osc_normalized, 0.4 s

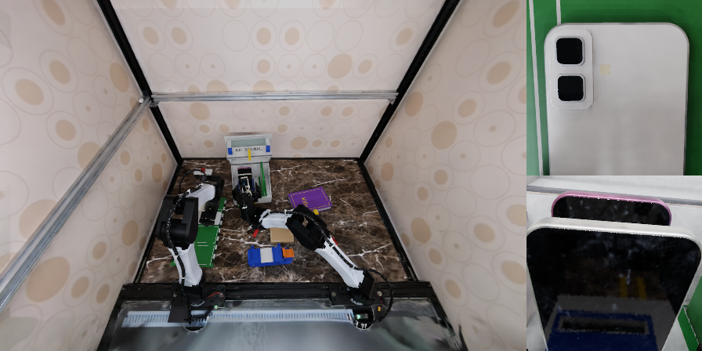R 469 138 94, 99 8 -15, 9 -99 7, 92. L 335 323 30, 4 33 -94, 100 -7 1, 90. Camera -130 60 887, 64 -1 -76, -1 -100 0

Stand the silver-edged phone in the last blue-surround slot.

[-0.217, 0.047, 0.028, 0.157, 0.188, 0.199, -0.94, -0.009, 0.003, -0.005, 0.000, 0.006, 0.005, -0.89]
